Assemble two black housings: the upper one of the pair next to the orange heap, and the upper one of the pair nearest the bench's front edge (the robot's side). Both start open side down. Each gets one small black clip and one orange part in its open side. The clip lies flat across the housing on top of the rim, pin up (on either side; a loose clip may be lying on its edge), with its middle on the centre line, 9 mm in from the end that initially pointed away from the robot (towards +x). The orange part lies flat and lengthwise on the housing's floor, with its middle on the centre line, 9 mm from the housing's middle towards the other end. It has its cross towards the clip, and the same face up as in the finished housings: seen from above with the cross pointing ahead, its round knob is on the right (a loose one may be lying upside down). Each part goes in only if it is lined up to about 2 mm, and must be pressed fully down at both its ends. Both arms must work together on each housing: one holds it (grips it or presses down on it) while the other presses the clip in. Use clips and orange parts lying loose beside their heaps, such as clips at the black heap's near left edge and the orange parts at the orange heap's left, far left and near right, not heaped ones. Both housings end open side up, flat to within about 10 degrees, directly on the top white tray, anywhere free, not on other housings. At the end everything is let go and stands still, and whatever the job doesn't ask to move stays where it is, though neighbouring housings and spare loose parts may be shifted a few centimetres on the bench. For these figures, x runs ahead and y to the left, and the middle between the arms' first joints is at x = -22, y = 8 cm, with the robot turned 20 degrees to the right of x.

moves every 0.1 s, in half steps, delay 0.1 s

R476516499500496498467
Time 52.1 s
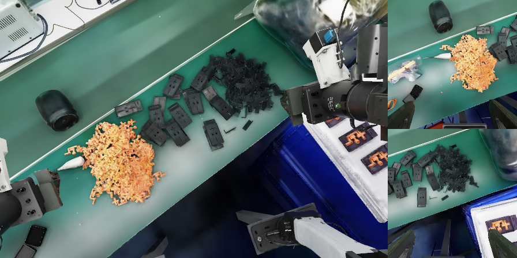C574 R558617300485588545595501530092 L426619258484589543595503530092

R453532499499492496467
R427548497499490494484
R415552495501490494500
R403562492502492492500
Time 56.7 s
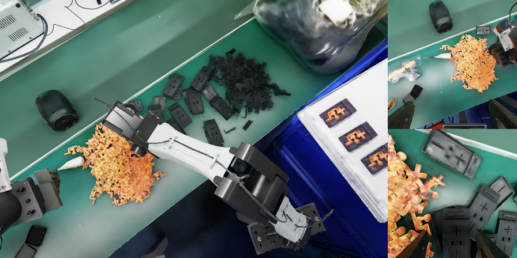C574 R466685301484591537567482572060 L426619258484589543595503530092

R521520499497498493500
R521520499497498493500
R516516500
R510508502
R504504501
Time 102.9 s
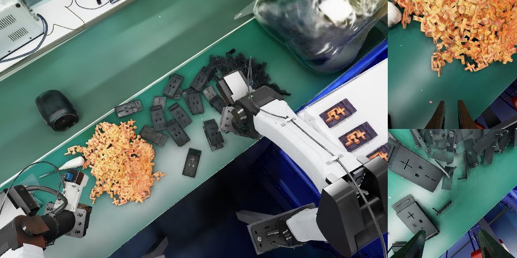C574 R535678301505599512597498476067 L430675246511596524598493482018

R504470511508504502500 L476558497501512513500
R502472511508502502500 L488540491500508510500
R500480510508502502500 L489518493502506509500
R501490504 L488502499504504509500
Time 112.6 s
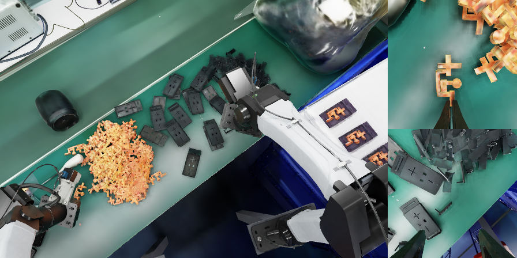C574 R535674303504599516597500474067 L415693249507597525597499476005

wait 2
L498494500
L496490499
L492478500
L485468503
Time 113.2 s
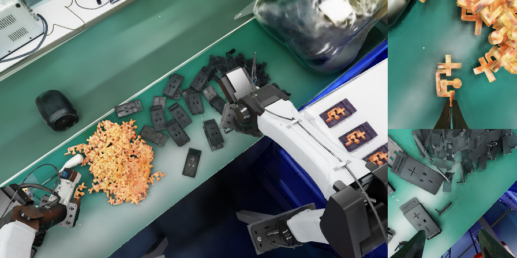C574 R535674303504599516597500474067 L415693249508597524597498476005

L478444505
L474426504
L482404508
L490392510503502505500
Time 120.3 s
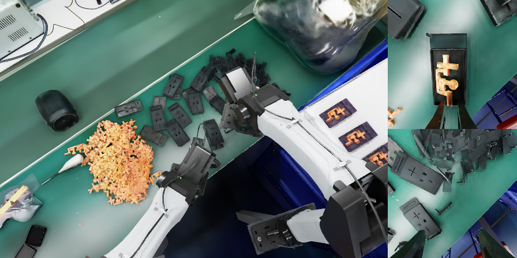C574 R535674303504599516597500474067 L499692270504597524597503475016

hold
L502492499
L500486498
L500474500
L501462502
L504464507
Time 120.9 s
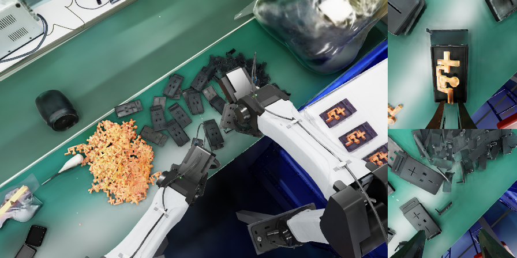C574 R535674303504599516597500474067 L499691269503597523597503475016

L506472508
L503484503
L502486500
L501486502
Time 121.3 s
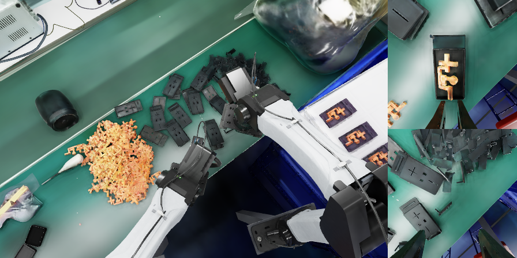C574 R535674303504599516597500474067 L499689270503597524597503475016

L501486502
L503488503
L501492502
L500496500
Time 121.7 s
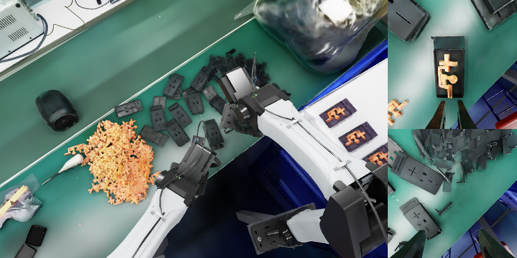C574 R535674303504599516597500474067 L499688270504597525597503475016

hold
hold
L502502509493500503488
L502504519487500503488
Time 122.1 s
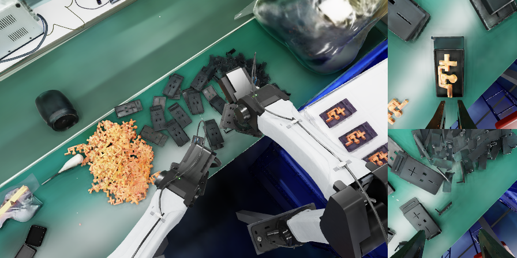C574 R535674303504599516597500474067 L499687270504597524597502475012

L506512528485500503500
L500528525478500505505
L498532518476502505505
L499530520478502505500
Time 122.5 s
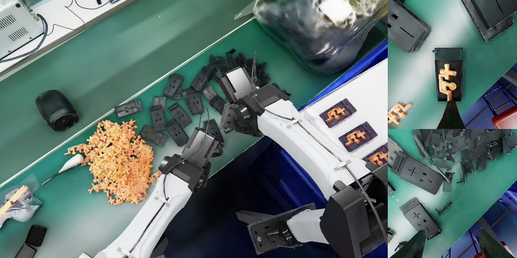C574 R535674303504599516597500474067 L500686274503598518597502475001

L499526514485502503500
L499524506489502502500
L495524497491502502500
L495528495493502503500
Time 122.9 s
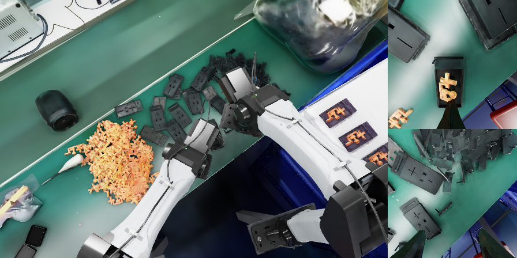C574 R535674303504599516597500474067 L501686277503599513597501475001

L495534495493500504500
L493538494493500504500
L493542494493500504500
L493544494493500504500
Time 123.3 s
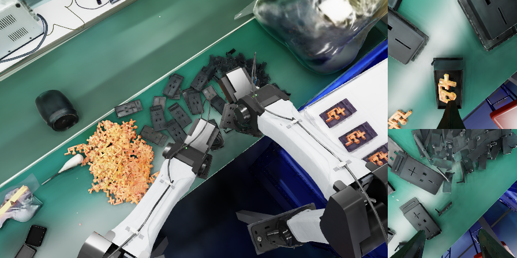C574 R535674303504599516597500474067 L501687277503599513597500474001

L490546490493500504500
L489548487491500504500
L488550483490500506500
L485550478488500507500
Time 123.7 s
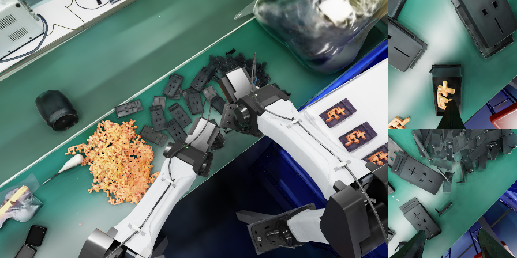C574 R535674303504599516597500474067 L502688279504599515597500474001

L483550476486500507500
L483546476486500507500
L483544476488500507500
L483544476488500506500
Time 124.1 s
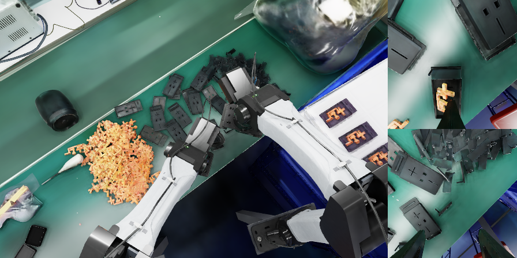C574 R535674303504599516597500474067 L503688279504599515597500474001

L483542476488500506500
L484534480488500506500
L491520488493500504500
L494512490
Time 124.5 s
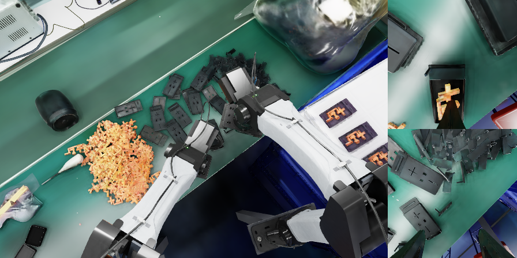C574 R535674303504599516597500474067 L501692277503599511597500474001

L494512492
L494512492
L494512490
L496512493
L496512493
L496510493
L496510491
L496510491
L496510491
L496510491
L499506496498500501500
L500500498500500500500
L497492495
L494486492498498501500
L492480492
L492472492
L492472492
L495474497
L501474506
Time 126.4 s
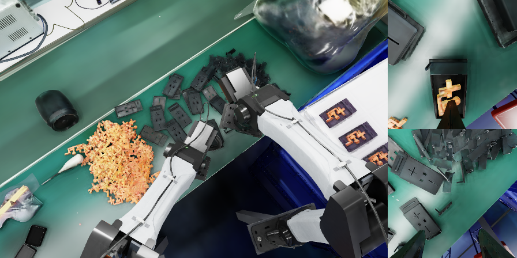C574 R535674303504599516597500474067 L500692275501600508597501474001

L500474508
L502474509505500497500
L502474509505498497500
L502474511507500497500
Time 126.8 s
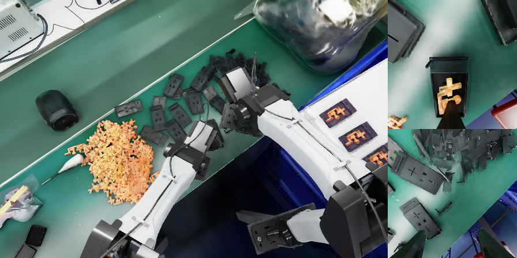C574 R535674303504599516597500474067 L500692275501600507597501474001

L505476513509500496500
L507478514509500496500
L506482512507500497500
L506488510
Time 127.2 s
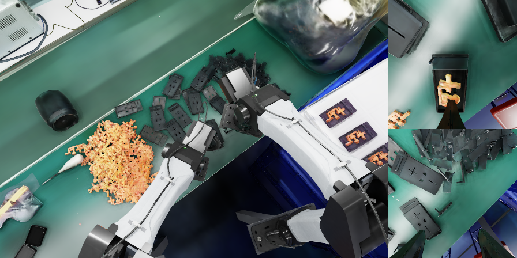C574 R535674303504599516597500474067 L499690274501600507597501475001

L504492509
L504494509
L504494509
L504494507
L504494507
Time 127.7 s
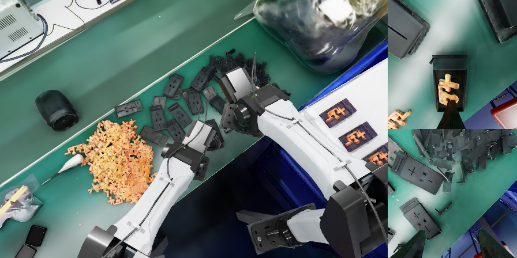C574 R535674303504599516597500474067 L499690275501600508597501475001

L503496505
L503498505
L502500500
L500500500
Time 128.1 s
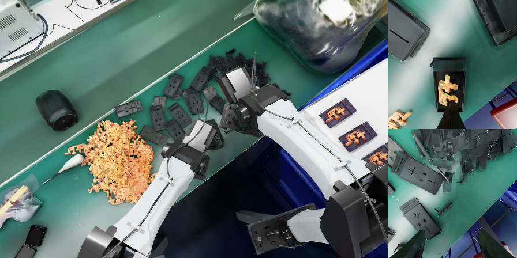C574 R535674303504599516597500474067 L500689276502600509597501475001

L498504500
L496508501500502500500
L496512499
L495516497
L494522492
L492526490
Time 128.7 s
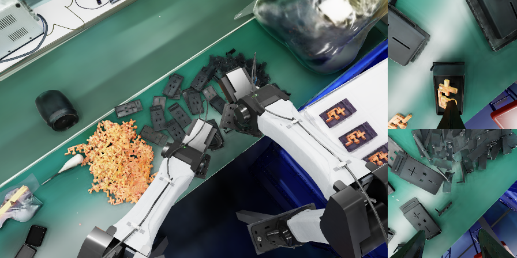C574 R535674303504599516597500474067 L500689277503599512597500474001

L489530485493502503500
L488534481491502504500
L487538478491500504500
L485542476488500506500
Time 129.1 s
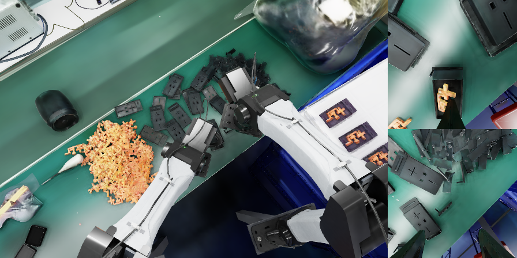C574 R535674303504599516597500474067 L501689279504599514597500474001

L484542474488500506500
L484540474488500506500
L484540474487500505500
L484538474487500505500
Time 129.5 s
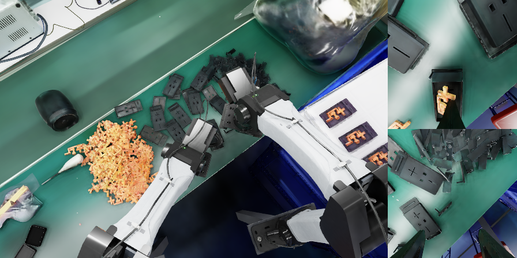C574 R535674303504599516597500474067 L501689279504599515597500474001

L484538474488500506500
L484538474488500506500
L487532478488500506500
L491524486491500504500
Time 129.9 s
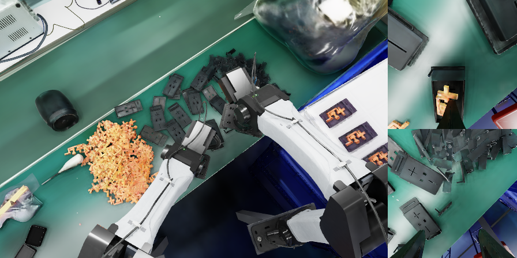C574 R535674303504599516597500474067 L500691277503599513597500474001

L493516488493500503500
L494514488493500503500
L494514490493500503500
L494512490
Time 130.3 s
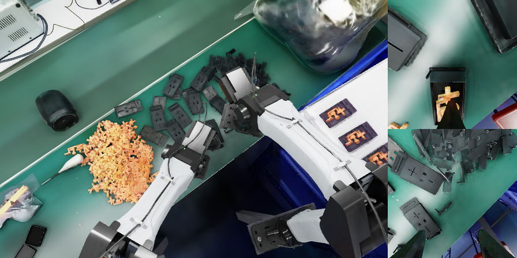C574 R535674303504599516597500474067 L500692277503599512596500474001

L494512492
L496510493
L496510493
L496510493
L496510493
L496510493
L496510493
L496510493
L496510493
L496510493
L497504495498500501500
L500500498500500500500
L499496498
L495490495
L494486492498500501500
L492482492
L490476490
L490472491500502502500
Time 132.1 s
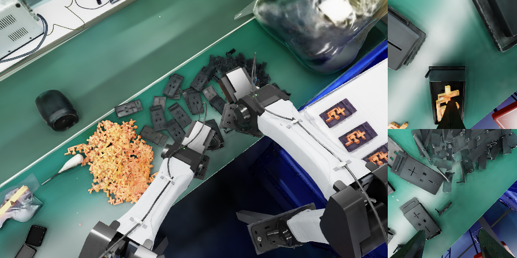C574 R535674303504599516597500474067 L500692276503599510596500473001

L493474496
L500474502
L501474504
L501474504
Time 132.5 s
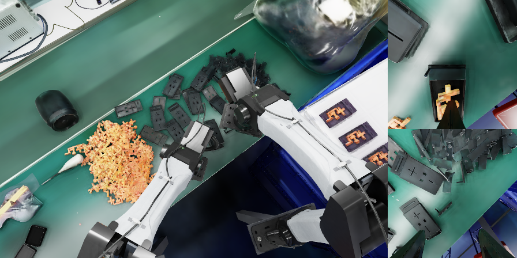C574 R535674303504599516597500474067 L498692275502600508596500473001

L501474504
L503474505
L504476509507500497500
L506478512507500497500
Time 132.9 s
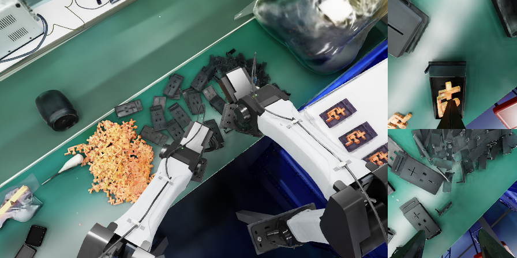C574 R535674303504599516597500474067 L498692274501600506596501473001

L507480512507500497500
L507484512507500497500
L507488512
L506492510
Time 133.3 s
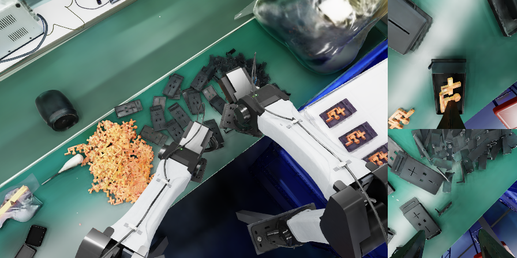C574 R535674303504599516597500474067 L497690274501600508596501473001

L506494508
L506494508
L506494508
L506494510
L504496507
L503498505
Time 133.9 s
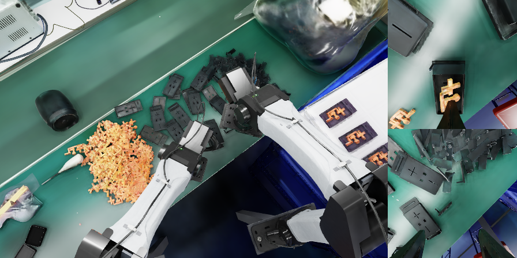C574 R535674303504599516597500474067 L498689275502600509596501473001

hold
hold
L496502493
L489504485
L490506483
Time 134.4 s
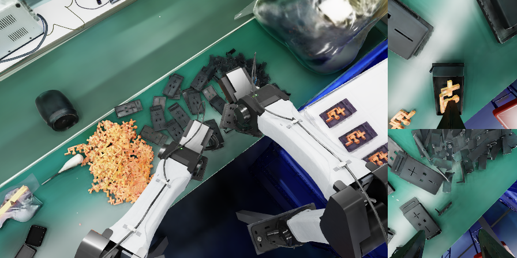C574 R535674303504599516597500474067 L498688276502599511596501473001

L489512477
L487524475491500504500
L487530475491500504500
L487534476491500504500
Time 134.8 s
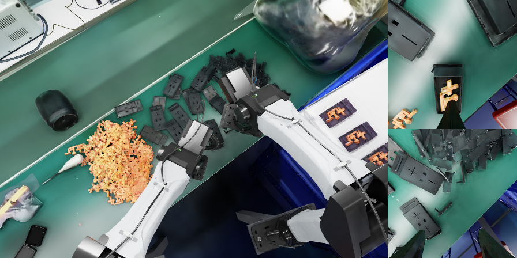C574 R535674303504599516597500474067 L499687277504599513596500473001

L485540474491500504500
L486542472488500506500
L484544470488500506500
L484546472488500506500
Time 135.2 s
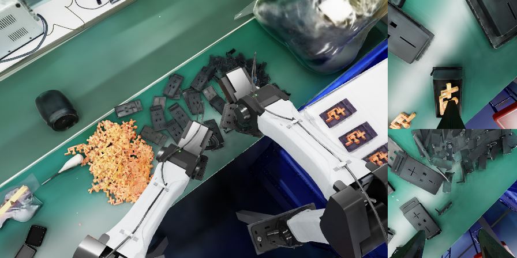C574 R535674303504599516597500474067 L499688277504599515596500473001

L484548470486502507500
L484544470486502507500
L484544470486500507500
L484544470486500507500
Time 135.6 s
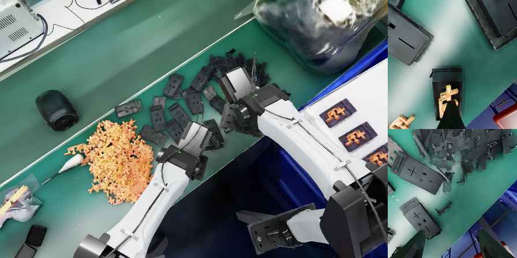C574 R535674303504599516597500474067 L499689277505599516596500473001

L483544467486500507500
L482542469484500507500
L483542467484500507500
L487534475488500506500
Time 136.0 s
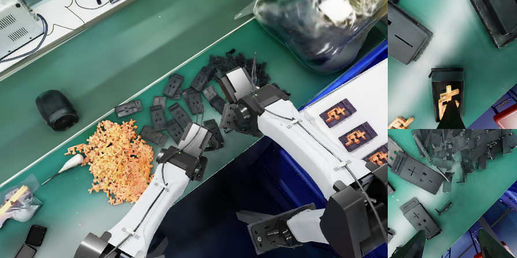C574 R535674303504599516597500474067 L499691276504599514596500473001

L490520483491500504500
L493514486493500503500
L493514488493500503500
L493514488493500503500
L494514488495500503500
L494512488
L494512488
L494512488
L494512488
L494512488
L494512488
L494512488
L494512488
L494512488
L494514488
L494516488
L494518488493500503500
L495520487493500503500
L495520487493500503500
L495520487493500503500
L495520487493500503500
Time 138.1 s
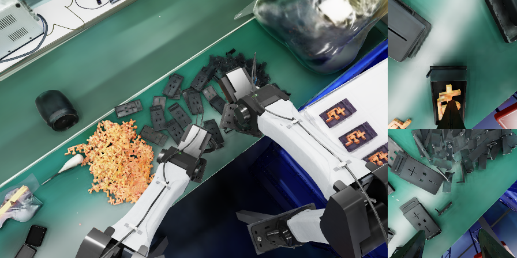C574 R535674303504599516597500474067 L498692275503599512596500472001

L495520487493500503500
L497516487493502503500
L497516487494502501500
L497516487
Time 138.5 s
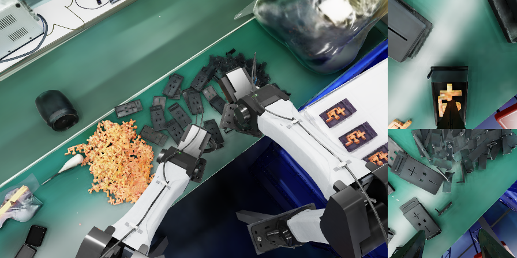C574 R535674303504599516597500474067 L498693275503599512596501473001

L497516487494500501500
L497516487494500501500
L497516487494500501500
L497516487494500501500
L497516487494500501500
L497516487494500501500
L497516487494500501500
L497508493496500501500
L500500498500500500500
L502496500
L500492498
L500482500
L501474502
L499442498498500500500
L497412495
L472396498512492494500
L451382509527484488500
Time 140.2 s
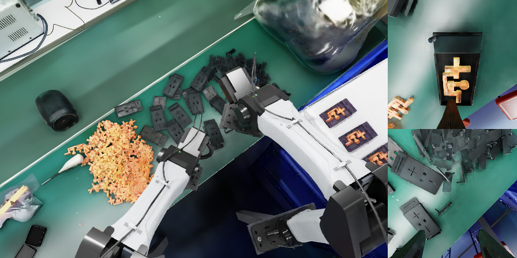C574 R535674303504599516597500474067 L493691267496600499596503473001

L417392493529478488540
L399418468525476491540
R479504485 L393436459520476494540
R458508470 L393438457520478494533
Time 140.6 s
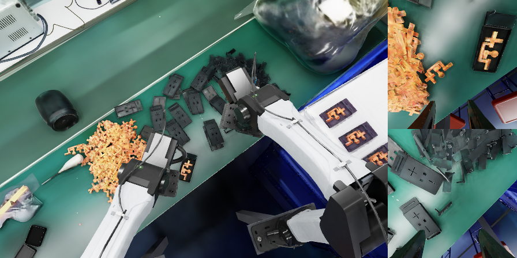C574 R535674303504599516597500474067 L477680262499600506599502487047

R437512453 L407440468521482497520
R428518440 L422446474521486497505
R418524430499506498500 L438452484519492498500
R411528424499508496500 L446456485519494498500
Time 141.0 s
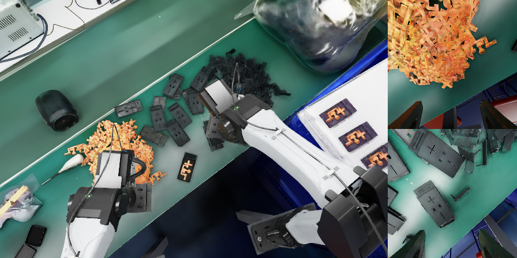C574 R523675295502599516598502478067 L459674253497600509600502502073

R407534421499510496500 L471462500517500498500
R406534425499512494500 L492468506517504498500
R417526440501514496500 L505472515515504497500
R422516457504514499500 L507472516515502497500
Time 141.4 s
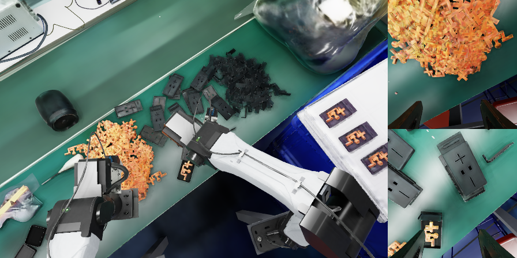C574 R507679281503599514598500480067 L453673250497599510600503505073

R436510467506514499500 L507472516515502495500
R441510472506512499500 L507472516515502495500
R460508485504510499500 L505476515513502497500
R480506497504508499500 L503482513511500498500
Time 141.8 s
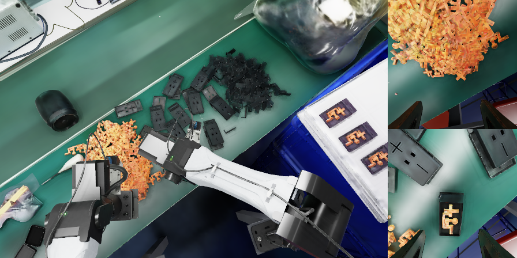C574 R497681274503599515597500477067 L454671250498599513600502504073

R493504504504506499500 L501486513506500499500
R493504504 L499488512
R493504504 L499490512
R493504504 L498492510
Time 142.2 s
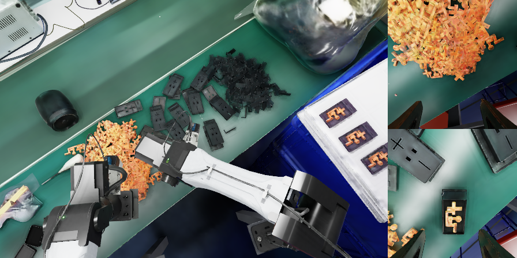C574 R496681273504599515597500474067 L454670251499599515600501504073

R493502504 L499496506
R495502503 L499498504
hold
hold
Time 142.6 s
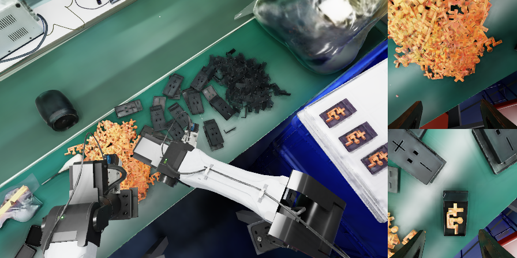C574 R495682274505599516596500474068 L454669252499599516600501504073

hold
hold
R503518495500502500500
R505534489500504500500
R509540486
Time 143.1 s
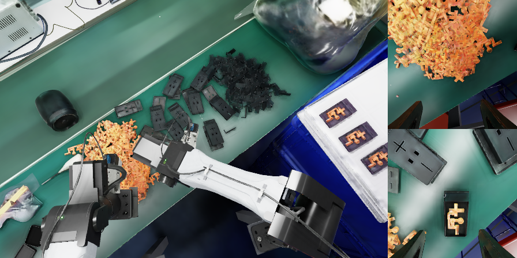C574 R494682274503598517596501473068 L454669252499599516600501504073

R522548487496504493500
R522544493496502493500
R521542497497502495500
R521536497
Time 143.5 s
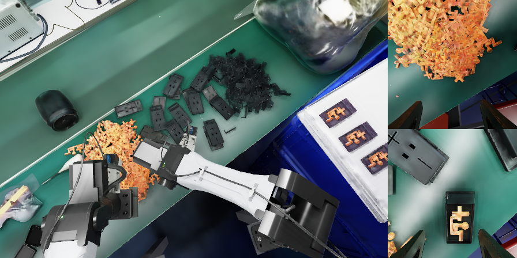C574 R494687273503598517596502472068 L454669252499599516600501504073

R524532495497502495500
R521530497497502495500
R521532497497502495500
R521534497497502495500
